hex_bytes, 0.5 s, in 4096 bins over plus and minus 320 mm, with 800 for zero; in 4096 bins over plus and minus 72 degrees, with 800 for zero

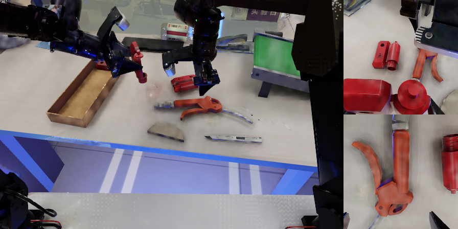R 72 394 489, -1 100 2, -9 -2 100, 76. L -104 329 511, 79 52 31, 37 0 -93, 68. Camera 491, -2 73 69, 100 2 0

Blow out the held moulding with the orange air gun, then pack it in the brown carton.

7EA7FC8D08047FD802219800800800800800800AFA
